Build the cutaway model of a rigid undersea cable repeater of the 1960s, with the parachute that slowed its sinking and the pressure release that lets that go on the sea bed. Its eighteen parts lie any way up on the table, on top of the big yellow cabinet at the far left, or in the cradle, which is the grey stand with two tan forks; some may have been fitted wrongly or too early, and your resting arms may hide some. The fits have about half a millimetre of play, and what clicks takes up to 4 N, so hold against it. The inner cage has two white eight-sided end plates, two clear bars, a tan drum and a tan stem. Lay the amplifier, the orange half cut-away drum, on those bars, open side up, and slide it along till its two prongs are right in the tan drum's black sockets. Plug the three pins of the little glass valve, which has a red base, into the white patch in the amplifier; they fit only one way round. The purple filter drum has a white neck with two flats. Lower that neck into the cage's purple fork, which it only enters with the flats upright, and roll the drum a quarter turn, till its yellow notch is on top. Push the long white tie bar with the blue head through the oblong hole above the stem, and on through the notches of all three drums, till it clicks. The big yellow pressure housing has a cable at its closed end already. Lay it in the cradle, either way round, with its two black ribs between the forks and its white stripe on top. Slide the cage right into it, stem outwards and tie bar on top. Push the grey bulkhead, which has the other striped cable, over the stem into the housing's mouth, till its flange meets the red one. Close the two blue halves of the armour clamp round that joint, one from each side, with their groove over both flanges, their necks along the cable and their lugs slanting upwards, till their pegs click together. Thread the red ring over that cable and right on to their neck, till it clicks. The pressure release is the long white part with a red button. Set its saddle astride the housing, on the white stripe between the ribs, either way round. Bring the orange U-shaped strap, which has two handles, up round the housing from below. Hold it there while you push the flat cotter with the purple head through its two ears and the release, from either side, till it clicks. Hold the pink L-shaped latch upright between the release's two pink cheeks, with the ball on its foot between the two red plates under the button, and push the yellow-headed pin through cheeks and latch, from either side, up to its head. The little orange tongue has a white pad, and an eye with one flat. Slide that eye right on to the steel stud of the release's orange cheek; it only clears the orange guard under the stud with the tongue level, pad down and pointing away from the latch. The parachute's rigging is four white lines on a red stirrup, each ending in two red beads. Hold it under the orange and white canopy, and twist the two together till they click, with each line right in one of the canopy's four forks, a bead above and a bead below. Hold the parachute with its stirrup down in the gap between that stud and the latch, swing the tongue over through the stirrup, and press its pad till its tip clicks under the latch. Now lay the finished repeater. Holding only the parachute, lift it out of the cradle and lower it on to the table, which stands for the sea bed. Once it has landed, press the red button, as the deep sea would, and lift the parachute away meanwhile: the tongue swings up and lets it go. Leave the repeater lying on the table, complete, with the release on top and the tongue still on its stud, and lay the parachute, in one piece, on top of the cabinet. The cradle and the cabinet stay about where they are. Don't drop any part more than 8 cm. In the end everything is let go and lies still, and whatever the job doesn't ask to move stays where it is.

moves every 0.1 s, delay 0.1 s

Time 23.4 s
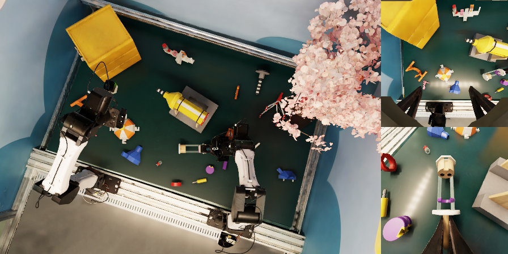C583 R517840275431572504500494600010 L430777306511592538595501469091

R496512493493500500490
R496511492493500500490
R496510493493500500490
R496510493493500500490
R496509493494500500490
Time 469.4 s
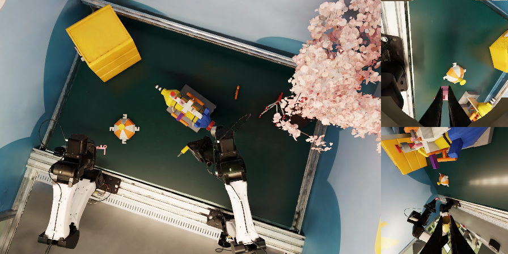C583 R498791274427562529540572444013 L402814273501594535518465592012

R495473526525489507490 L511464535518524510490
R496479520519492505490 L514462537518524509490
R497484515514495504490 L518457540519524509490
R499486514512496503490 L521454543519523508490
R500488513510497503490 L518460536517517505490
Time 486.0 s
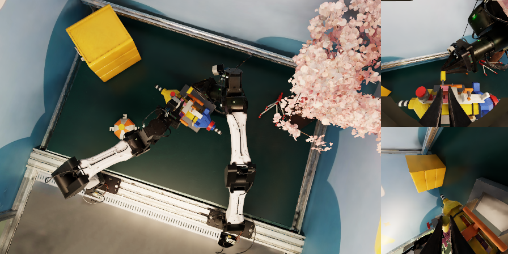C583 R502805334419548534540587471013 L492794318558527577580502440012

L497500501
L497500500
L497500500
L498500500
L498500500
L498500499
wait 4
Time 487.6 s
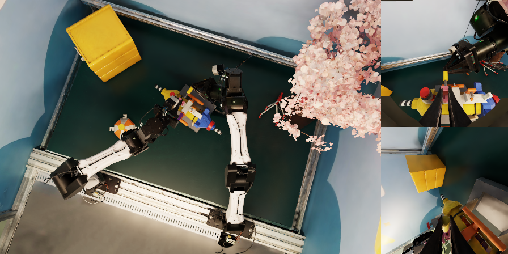C583 R502805334419548534540587471013 L490794319558527577580502440012

hold
hold
R500501498 L499501501
R500501496 L499501502
R499501495500501501490 L499501502
R499495495
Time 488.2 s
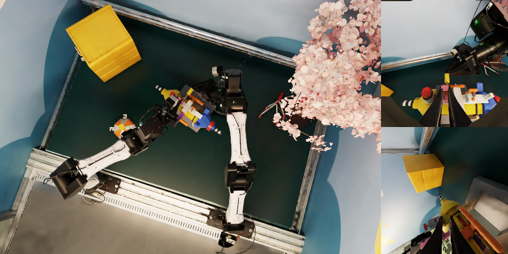C583 R502809333419549532540586468013 L490794320557527577580502440012

R499487497503501501490
R500479500505500500490
R500477502506500500490
R499478501506500500490
R499478501506500500490
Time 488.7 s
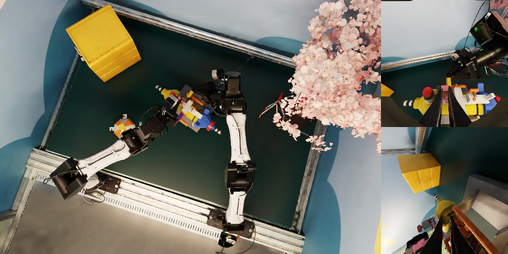C583 R502812332419550531539585465013 L489794320557527578580502440012

R500478501506500500490
R499480501505500500490
R499486502504500500490
R499493502
hold
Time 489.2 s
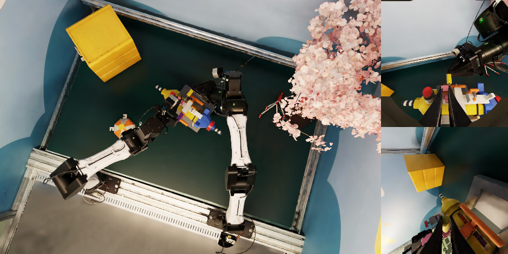C583 R502806332419548533539587469013 L489794320557527578580502440012

R499502500
R499502500
R499502500
R499502500
R499502500
R499502500
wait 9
R499501499
R498501497
R498501497
R498502497
R499502496
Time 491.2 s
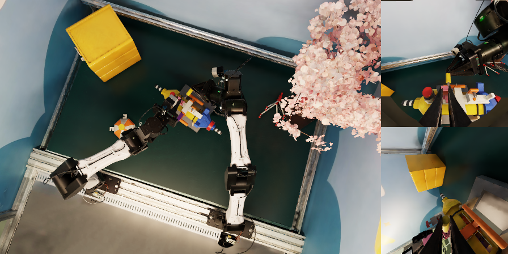C583 R501806333419548534539587470013 L489794320557527577580502440012

R500502496
R500503496
R500502496
R500501497
R500497498
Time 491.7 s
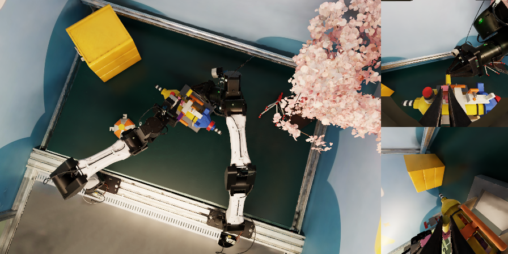C583 R501807332419548534539587469013 L489794320557527577580502440012

R500495498
R500496498
R500498499
hold
R500503500
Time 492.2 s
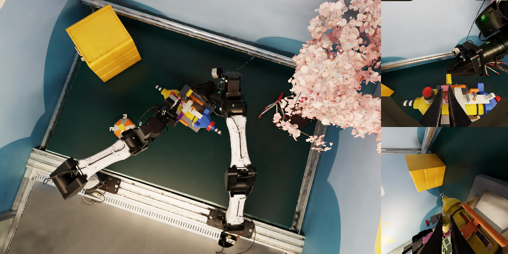C583 R501805332419548534539587470013 L489794320557527577580502440012

R500503500
R500503500
R500503500
R500503500
R500503500
R500503500
R500503500
R500503500
R500503500
R500503500
R500503500
R500503500
R499503498
R497504496
R497503496
R497497498
R497496497
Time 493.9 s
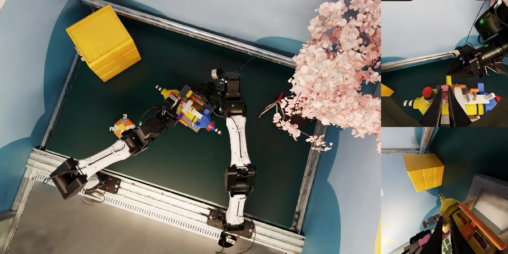C583 R501808331419549534539586468013 L489794320557527577580502440012

R497493497
R497493497
R497492497
R497492497
R497492497
R497492498
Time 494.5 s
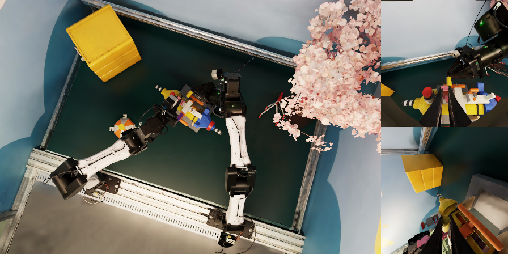C583 R502808331420549534540586468013 L489794320557527577580502440012

R497493498
R497494498
R497495498
R497495498
R497496498
R497496498
R497497498
R497497498
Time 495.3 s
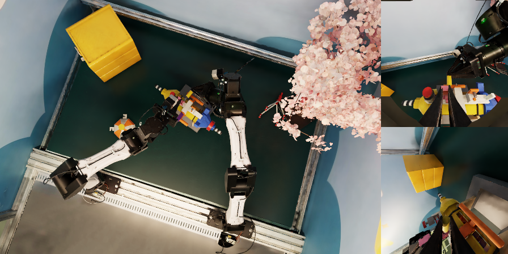C583 R502807331420549535540586469013 L489794320557527577580502440012

R497497498
R497498498
R497498498
R498498499
R498498499
R498498499
R498498499
R498498499
R498498499
R499497500501499501490
R499497500
R504500503
R505499505
R506499505
R506499506
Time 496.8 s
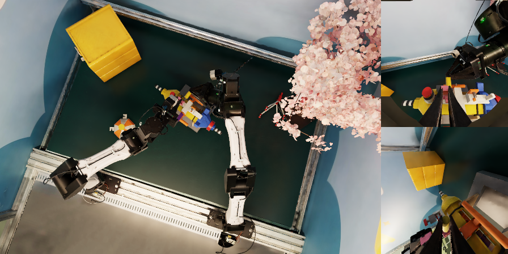C583 R500806330419548533539587469013 L489794320557527577580502440012

R506499506
R506499506
R506499506
R505499506
R505499505
R505500505
R505500505
R503500503
R500501500501501500490
R499501499
R498502498501500500490
R496502495
R495502495500499500490
R496502495
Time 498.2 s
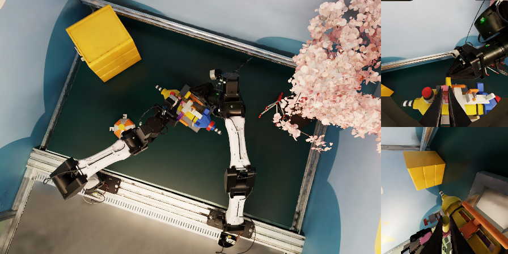C583 R500806330419548533539587470013 L490794320557527577580502440012

R496502495
R496502495
R496502495
R496502495
R496502495
R496502495
R496502495
R497502496
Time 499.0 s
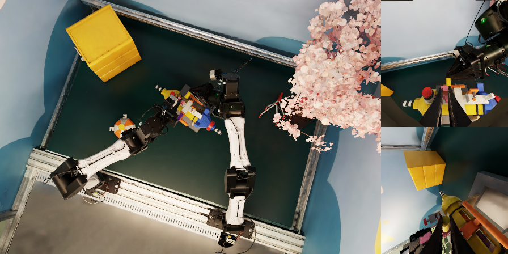C583 R500806330418548533539587471013 L490794320558527577580502440012

R499502498
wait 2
R499501498
R498502496
R497502495
R496502494
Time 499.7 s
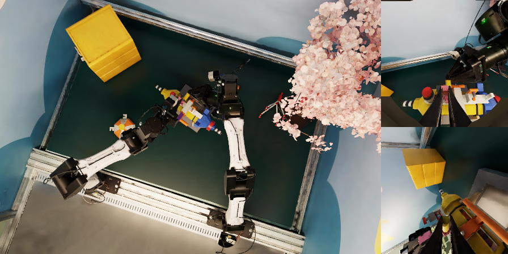C583 R498806328418548532539587471013 L490794320558527577580502440012

R497502495
hold
R500502499
hold
hold
R500502499
hold
R500502499
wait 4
R498501498499499500490
R496501496499498501490 L500499500
R494501494498498501490 L500499501501500499490
R493501493497497502490 L500498501
R493501493497497502490 L500498501
R493502493497497502490 L500498501
R493502493497497502490 L500498501
R493502493497497502490 L500498501
R493501493497497502490 L500498501
R493502493497497502490 L500498501
R493502493497497502490 L500498501
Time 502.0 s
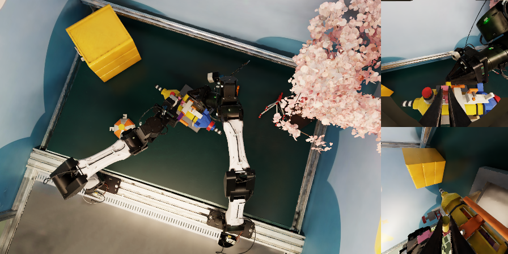C583 R498806327418548532539587471013 L490794320558527577580502440012

R493501493497497502490 L500498501
R495501495498498501490 L500499501
R498501498 L500500501
R500501500499499500490 L500501501
L500501501500500500490
R500501501500500500514 L500501501500500501514
R501501501500500500508 L500502501499500501513
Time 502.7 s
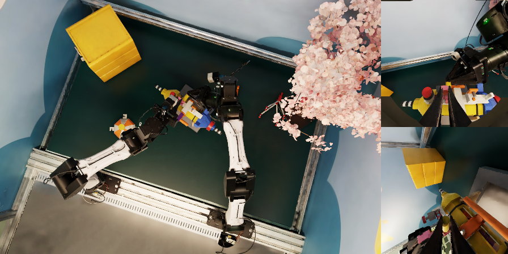C583 R498806327418548532539587471013 L490794320558526577580502440012

R501501502500500500506 L501502501499500501511
R506504504 L501501500
R509505508501503498500
R512504511502503498500
R512504512503504498500
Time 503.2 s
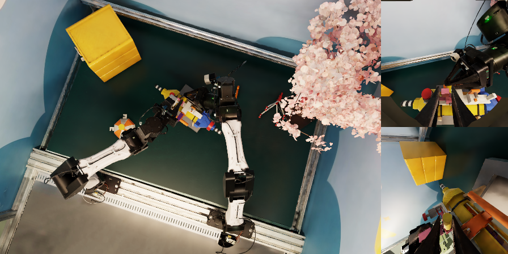C583 R495805324416547528539587470021 L489794320557527577580502440023

R512504512503504498500 L501498499
R510504511503503498500 L501497500
R509503510503503498500 L501496500
R509504510503503498500 L502495500
R508503510503503498500 L502495500
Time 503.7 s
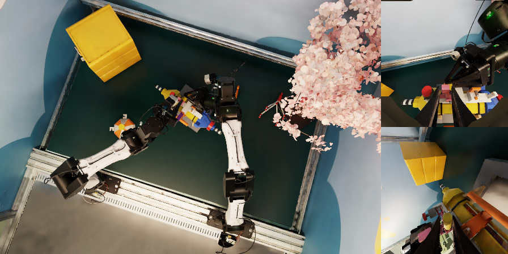C583 R495805325417547529539587470021 L489795320557528577580503440023

R506503508502502498500 L501495500
R503503505 L501497500
R500504503 L501498499
R499504501 L501498499
R499504501
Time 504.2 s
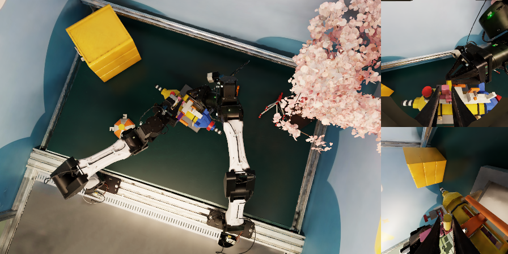C583 R497805327418547532539587471021 L489795320557528577580502440023

R498503500
R498503499
R498503498
R499503498
R499503497
R499502498
R499502498
R499502498
R499502498
R500502498
R509495496 L494498491
R517488493500500500500 L489496482
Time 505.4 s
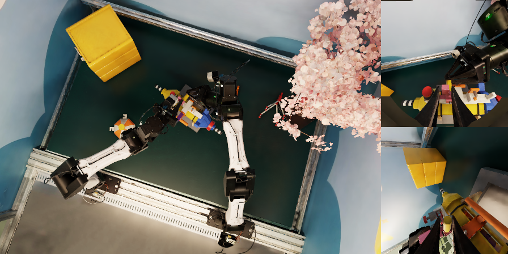C583 R497806327418548532540587472021 L489794320557528577580502440023

R524484495502501496500 L476503476497497500500
R529480498505502493500 L465514473494493502500
R523478499506502493500 L466523481492491503500
R520486501506502490500 L464533486490489505506
R518492502506503487500 L462540487489487505506
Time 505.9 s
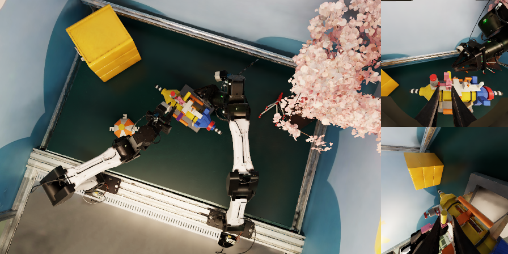C583 R505804328422552535544585472021 L482791313556527579582499443025

R518494505506503486500 L459543485489486505500
R521497507506504484500 L456541485490485505507
R524500508506505483500 L454538485491484504507
R525504508505505483500 L454536486492484504500
R526509508504505483500 L453537486493484505507
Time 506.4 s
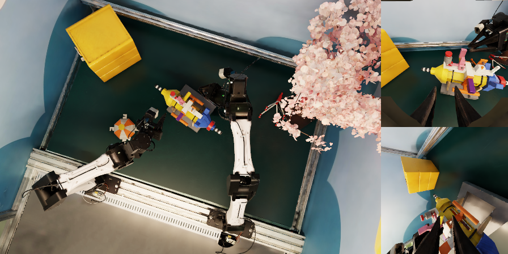C583 R511803330432561541557579477021 L470802307543537582589496455035

R527508508504504483500 L452537487493484505506
R526509509503504483500 L452538487494484506500
R527512508503504483505 L451537486495484506506
R528513507502504482505 L450537486496484506506
R528514506502503482500 L450535487496484506500
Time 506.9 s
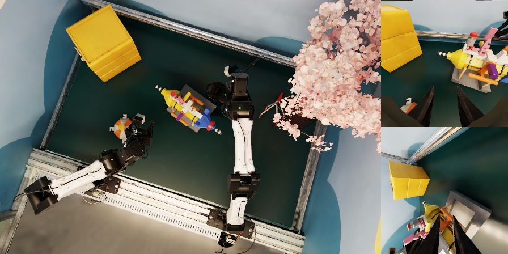C583 R519805333446570547571568479024 L456810302530542586595495470045

R529516507502503482500 L449535487497484506500
R530519507502503482500 L448534487498484507500
R530519507502503482500 L448534487499484507500
R530523506501503482505 L447534487500484508500
R531529506501503481505 L446533487501484508500
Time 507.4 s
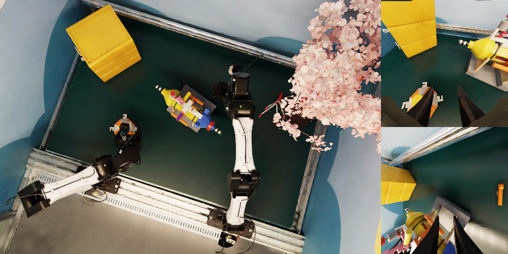C583 R527811336463578550583552480026 L441819297516544588599495485046

R530533506500503482500 L447532487502484508500
R533539505500503480500 L459524491502488508500
R536540505500503479500 L471517495501491507500
R531532504501502482500 L480512497501494506500
R532528504501502482500 L484511498500495506500
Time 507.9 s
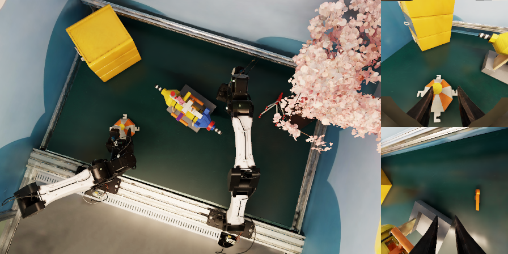C583 R537823336481585549592533479029 L430824294504543590600497497046

R531525503502502483500 L485511497500496507500
R529525502501502483500 L485511497500497507500
R523519501501502487500 L487509497500498506500
R521514501501502489500 L491507498499499504500
R519513500501502490500 L496502500
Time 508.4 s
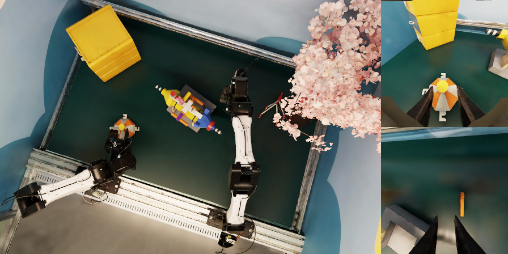C583 R544832336496587549596516479029 L427827294500543590600501500046

R519513499500502491500
R518513498500502491500
R516511498500502492500
R515512497499503493500
R514511497499503494500
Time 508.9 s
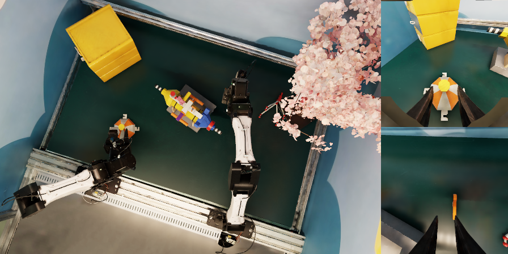C583 R548835336503587549598508480029 L426827293499543590600502500046

R514511498500503494500
R513512497499502495500
R511510497499502496500
R509506498500502497500
R508505498500503498500
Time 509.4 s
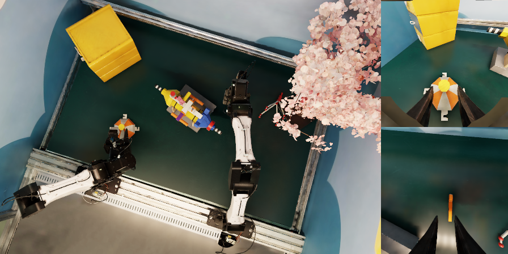C583 R551837336508587549598503480029 L426827293499543590600502500046

R507505498500503498500
R507505498
R506504498
R504502499
R502500500
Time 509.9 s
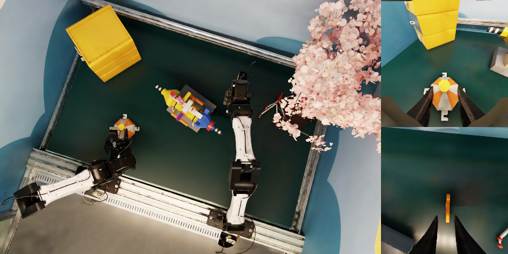C583 R552838335510587548598501479029 L426827293499543590600502500046

hold
hold
hold
hold
R500506502
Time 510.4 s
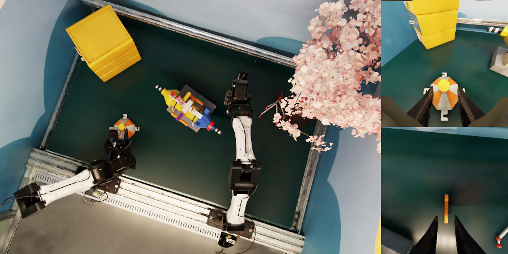C583 R553838336511587548598500478029 L426827293500543590600502499046

R501512503
R502517504
R502517503
R502516504
R502512505
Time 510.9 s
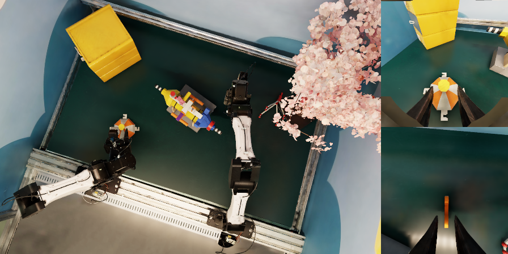C583 R553842336511587549597500477029 L426827293500543590600502499046

R502510506
R501507506
R501506507
R501505508
R502504509
